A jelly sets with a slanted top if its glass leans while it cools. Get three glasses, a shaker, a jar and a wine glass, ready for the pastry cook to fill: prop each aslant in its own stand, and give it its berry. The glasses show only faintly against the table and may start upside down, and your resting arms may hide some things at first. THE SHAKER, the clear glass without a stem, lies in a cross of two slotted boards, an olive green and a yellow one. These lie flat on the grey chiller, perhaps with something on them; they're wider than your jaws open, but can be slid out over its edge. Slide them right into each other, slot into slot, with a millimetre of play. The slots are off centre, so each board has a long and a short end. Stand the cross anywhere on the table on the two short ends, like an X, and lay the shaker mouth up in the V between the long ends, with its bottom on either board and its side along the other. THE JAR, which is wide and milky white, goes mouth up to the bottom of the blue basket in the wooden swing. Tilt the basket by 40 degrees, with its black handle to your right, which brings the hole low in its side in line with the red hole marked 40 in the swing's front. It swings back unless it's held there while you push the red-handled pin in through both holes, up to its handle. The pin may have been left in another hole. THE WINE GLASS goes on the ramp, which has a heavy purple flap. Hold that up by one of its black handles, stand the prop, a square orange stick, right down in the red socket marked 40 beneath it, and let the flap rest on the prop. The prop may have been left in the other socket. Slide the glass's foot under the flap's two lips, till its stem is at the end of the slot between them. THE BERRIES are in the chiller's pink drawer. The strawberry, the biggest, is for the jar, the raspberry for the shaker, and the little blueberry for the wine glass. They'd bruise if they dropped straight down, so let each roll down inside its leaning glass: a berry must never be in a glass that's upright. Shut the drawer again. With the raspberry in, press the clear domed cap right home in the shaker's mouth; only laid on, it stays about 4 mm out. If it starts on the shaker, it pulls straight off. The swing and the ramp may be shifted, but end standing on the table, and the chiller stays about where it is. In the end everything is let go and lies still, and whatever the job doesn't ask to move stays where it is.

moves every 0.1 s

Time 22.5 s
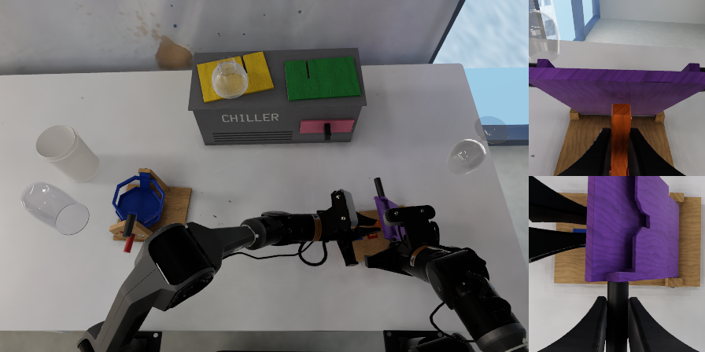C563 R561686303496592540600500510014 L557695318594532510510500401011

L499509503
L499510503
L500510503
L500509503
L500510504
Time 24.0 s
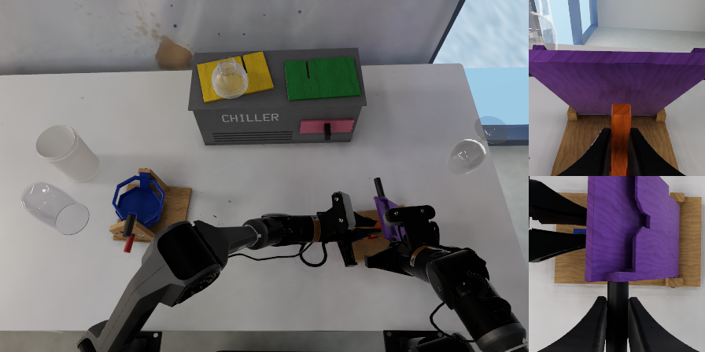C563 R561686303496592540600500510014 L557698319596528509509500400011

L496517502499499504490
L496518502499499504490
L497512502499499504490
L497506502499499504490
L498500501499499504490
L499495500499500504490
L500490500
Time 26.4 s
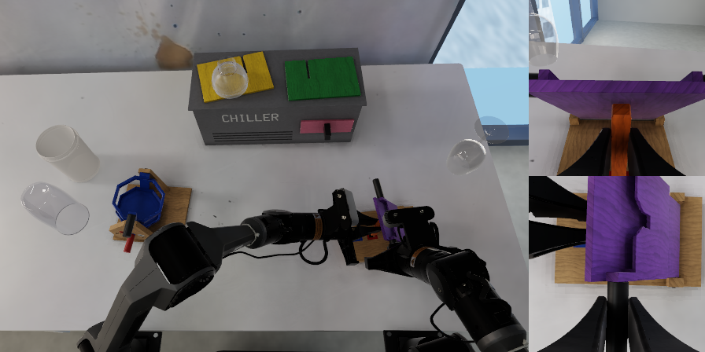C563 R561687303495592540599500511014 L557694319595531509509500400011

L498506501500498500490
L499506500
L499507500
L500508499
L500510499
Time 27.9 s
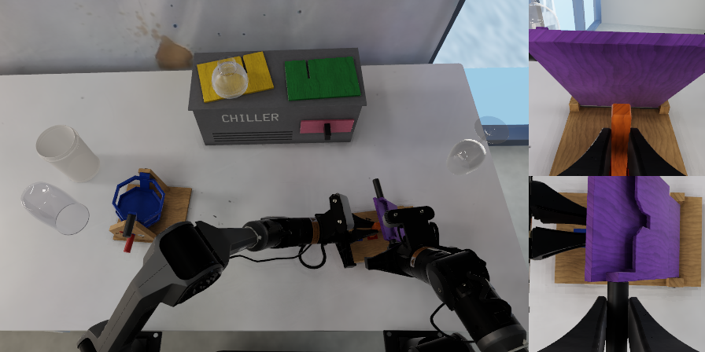C563 R561687303495592540599500511014 L557700319595529510511499401011

L500510499
L500510500
L500510500
L500510500
L500508500
L499506500
L499505500
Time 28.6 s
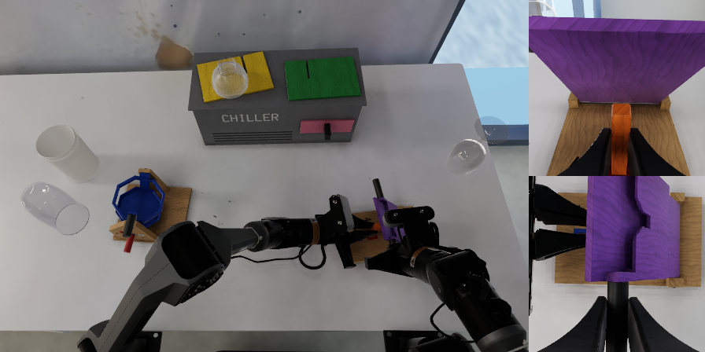C563 R561687303496592540599500511014 L557701319595530510511499401011

L499504500
L499504500
L499503501
L499503500
L499503500
L499503500
L499503501
L499503501
L499503500
L500502500
L500502500
hold
L500501500500500500525
L500501500500500500525
L500499500500500499519
L502489498500501496500
L503486498501501495500
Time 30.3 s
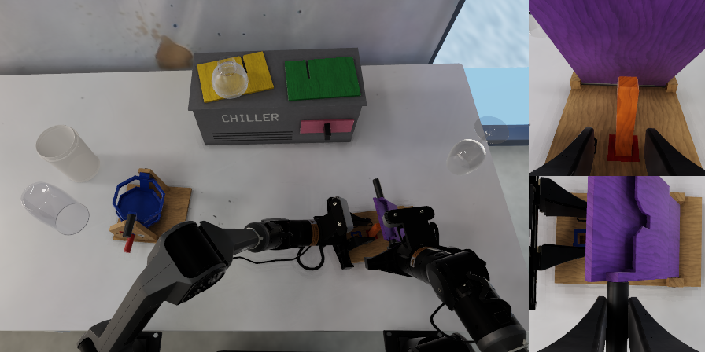C563 R561687303496592540599500511014 L556706319593534511512499401035

L503487498501501496500
L503488499501501497500
L491490500
L480493500
L465494497
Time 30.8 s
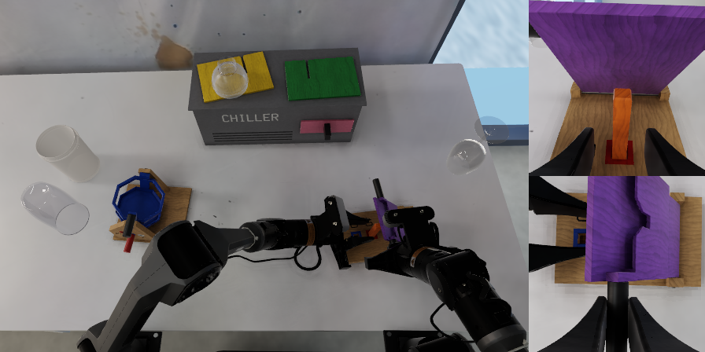C563 R561687303496592540599500511014 L552702319594531511512499401035

L455495496
L451495494
L452494493
R494503500 L462495494
R489507499 L472496495
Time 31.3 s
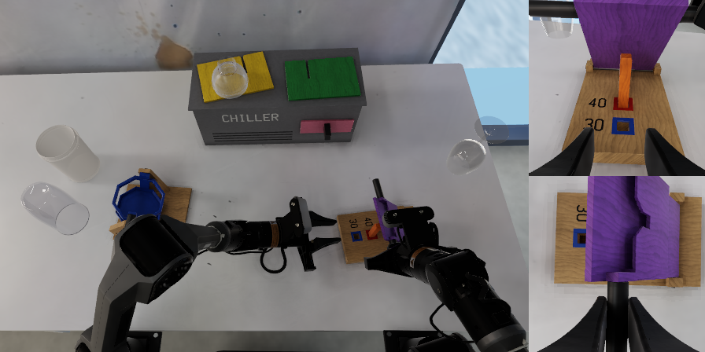C563 R561687303496591540599499511014 L534699317594531512513498401035

R487509499 L485498496
R488510499 L493500496
R489508500 L498501497
R490507500499500502490 L499501498
R492505500 L499501499
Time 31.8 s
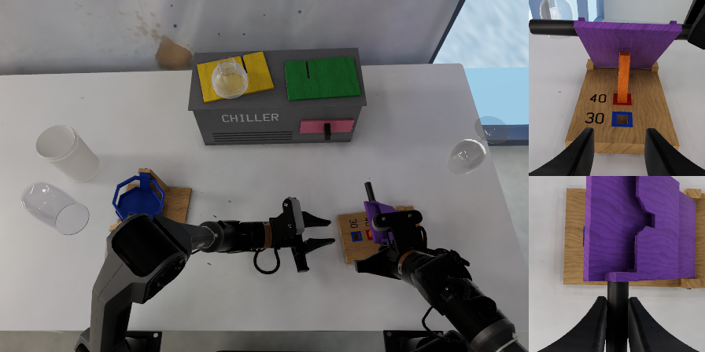C563 R557690302496592540599499511014 L532699317595530511512499401035

R495503500 L499501498
R496502500 L499502499
R496502500
R496502500
R496502500
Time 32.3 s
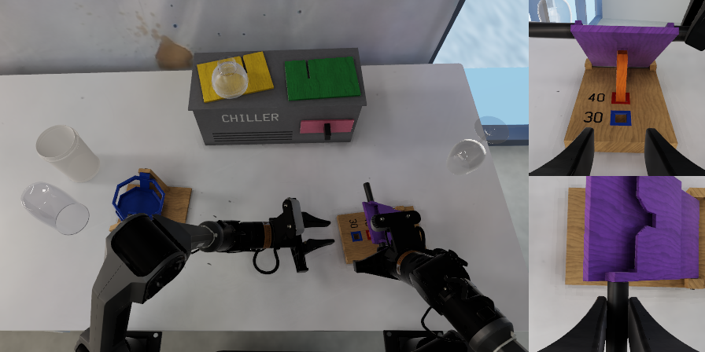C563 R556690302496592540599500511014 L531699316595531511511499401035

R497501500
hold
hold
hold
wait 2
R499499500500500501523 L492490499500498500540
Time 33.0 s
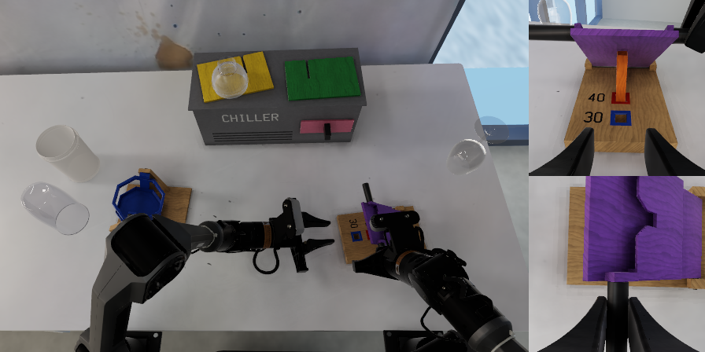C563 R556691302495592540599500511014 L531699316595531511511499401035

R500499500501500500523 L485479498500497501540
R501486496501500500518 L471462502503494502526
R500472493 L460452507505491503506
R497455503504499499540 L462459532507484505500
R493443515507500499540 L469470554509479507500
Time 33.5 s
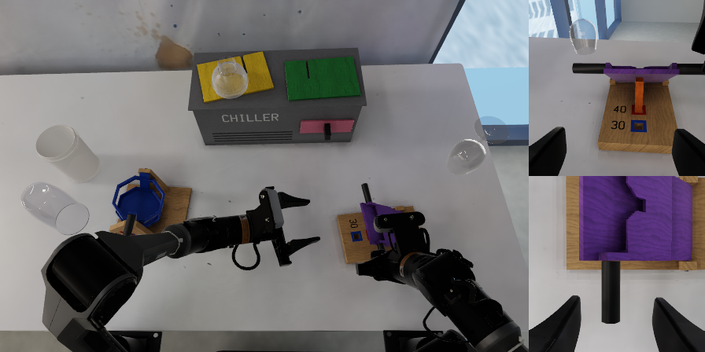C563 R557685299498593536600499508059 L519683320592531523522507403075

R487442539511501499540 L474479571509475508500
R483446558513501498531 L475478579509473508500
R479453571514501497518 L471474580508472507500
R477457576515501496506 L468472578506472507500
R475460579516502497500 L462469573504472506500
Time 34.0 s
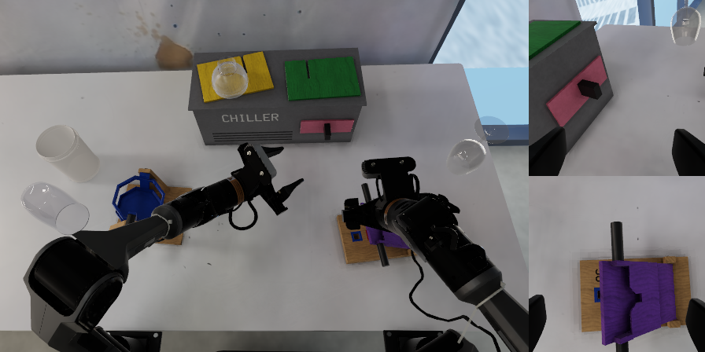C563 R551669319503589545600494504099 L510676347576536554550521416075

R473461581517501498500 L458468570502472506500
R471464582518500498500 L452466564500471505500
R470467582518500498500 L448464559498471504500
R468472583518500498500 L443462551494472502500
R467474583518500499500 L441459546491473500500
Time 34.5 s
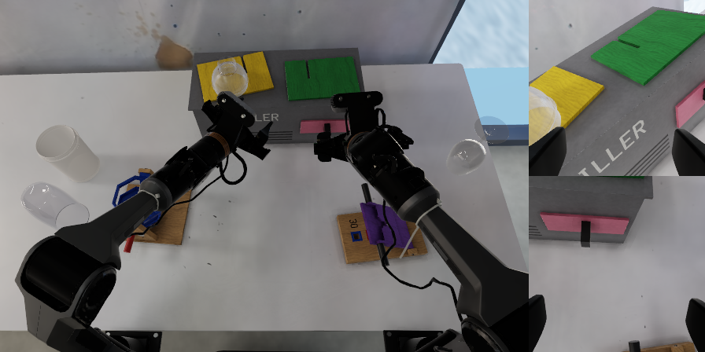C563 R540659355511579561599489497099 L489662376544541580577527443075

R466479583519499499500 L440454534486475497500
R465482582519499499500 L441451524482477494500
R464488581520499499500 L455450508478486491500
R463492580520499499500 L467450497477493488500
R464498576520498499500 L489478508482499490500
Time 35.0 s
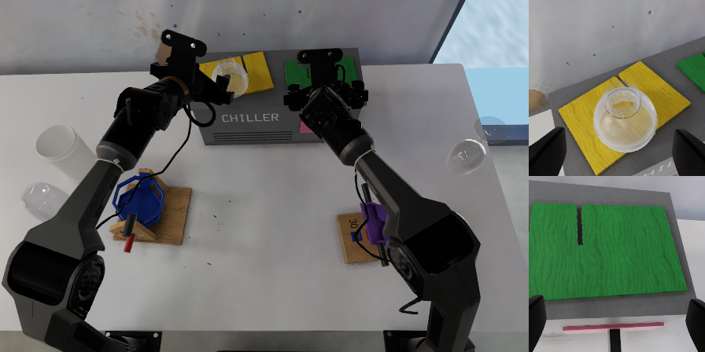C563 R528662388515565575599486492099 L468642386528556578592509461075

R465502572520497499500 L506509523487503492500
R471500556518497499500 L512529528491503495500
R477497541515497500500 L512533524493502497500
R484489522511497500500 L507517512497501498500
R489482511508497500500 L504502505
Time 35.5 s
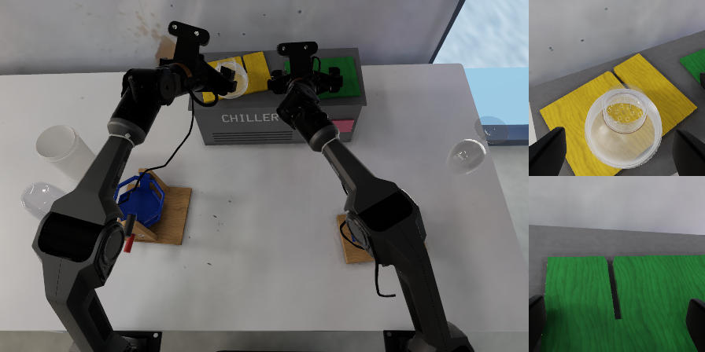C563 R521670406517554583598486489099 L470651394532563571591501458075

R491478505507497501500 L503495501
R492478503506497501500 L503494501
R493480502505497500500 L503493501
R493480502505496500500 L503493501
R494483502504497500500 L502495501
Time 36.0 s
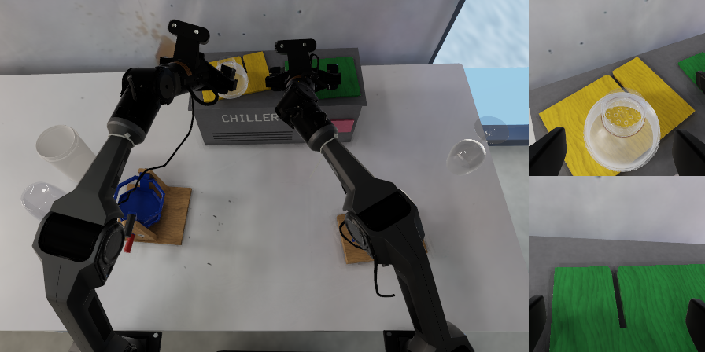C563 R520667407515551584599487490099 L471650394533562571591500458075

R496487501503498500500 L501498500
R498490500
R500495500
R500497500
hold
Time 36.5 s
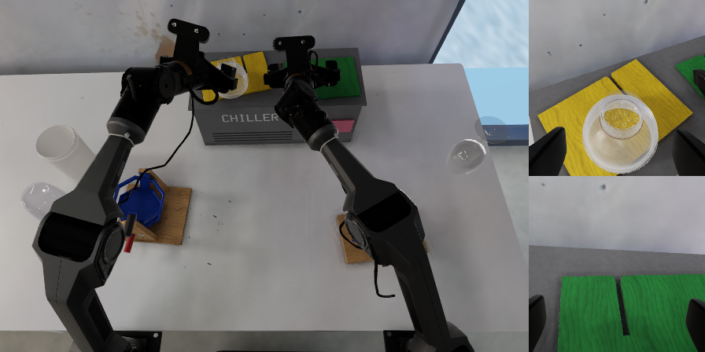C563 R519665407514550586599487491099 L471649394533562571591499458075

hold
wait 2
R500505499 L506506507
R500511499 L512512514499501500500
R500517499 L513517518
R499522499 L513520518
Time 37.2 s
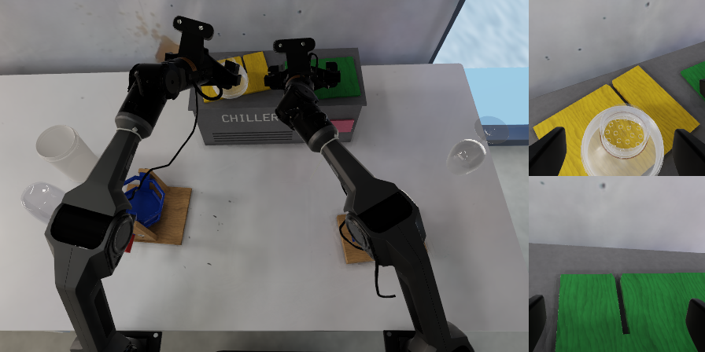C563 R519667407514549586599486491099 L473652400534561572591499458075

R498522499 L511518514
R498520499 L509514511
R499515499 L506508505
R499511499 L504504501
R500508499 L503502499500500501492
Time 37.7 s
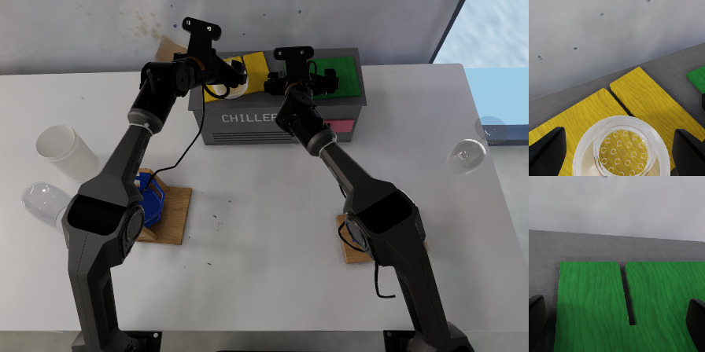C563 R519671407514549586599487491099 L475657403534562571591499458075

R500507499 L502501499500500501492
R500507499 L502501499500500501485
R500507499 L502501499500500501485
R500506499 L501501499500500500485
R499504499 L500501499500500500485
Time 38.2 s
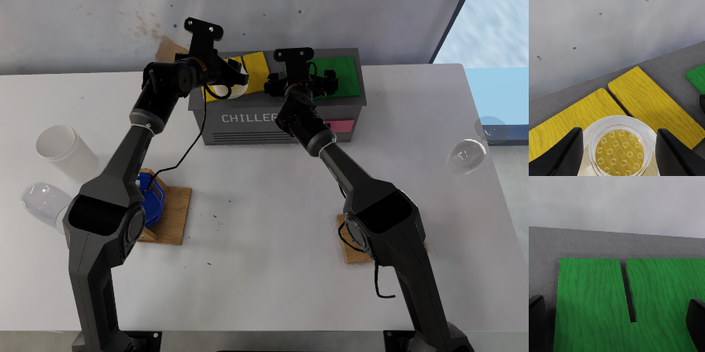C563 R519672407514549586599487491099 L476657403533562571591500458048

R500503500 L500501500500500500485
R500502500 L500501500500500500485
R500502500 L500500500500500500485
L500500500500500500492
L500500500500500500492
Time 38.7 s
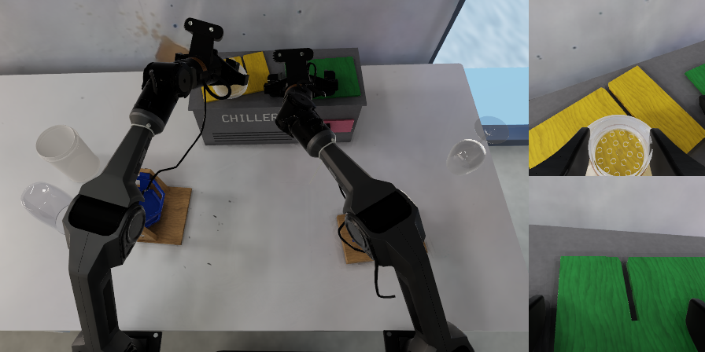C563 R519672407514549586599487491099 L476657403533562571591500458041

R510501504 L500500500500500500492
R519501507
R525501509
R532500511
R534500511
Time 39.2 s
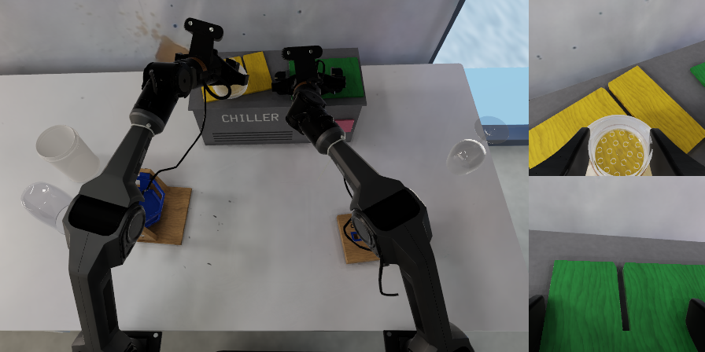C563 R524672410512549587599488493099 L476657403533562571591500458041

R534501510
R533500509
R532500509
R531500509 L498488500
R529500508 L497475500
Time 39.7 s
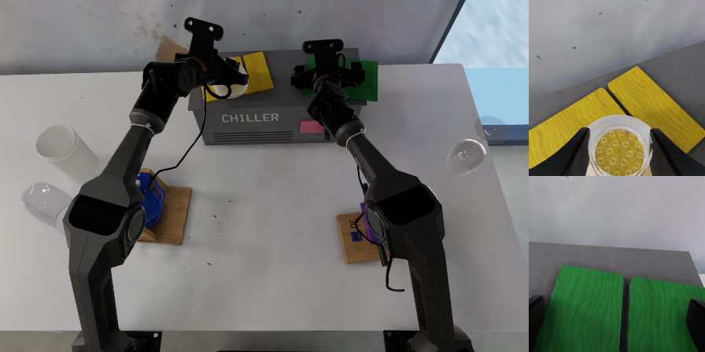C563 R535672413513549586599487492099 L476656403533562571591500458041

R521500505 L497467500
R513500502 L498464499
R502500498 L497477499
R494500496 L497490499
R493499495 L497499500
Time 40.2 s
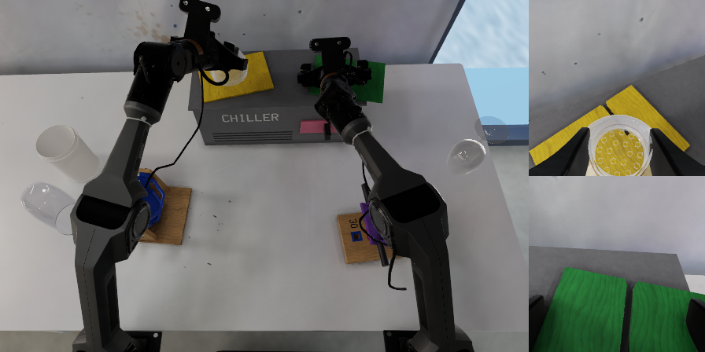C563 R537672414513549586599488492099 L477646403534562571590500457041

R494497495 L497501501
R497490496 L497499501
R500482497 L497498500
R504477498 L497497500
R506476499 L497498500
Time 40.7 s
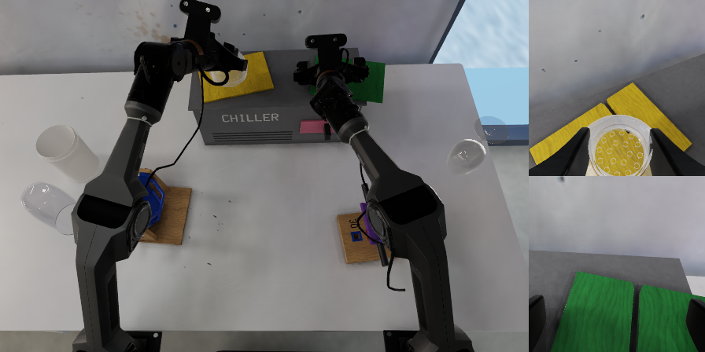C563 R535669413513549586599487492099 L476646403534562570590500457041

R505482499 L498498500
R504487499 L499498500
R504491498 L500498500
R503492499
R503493499
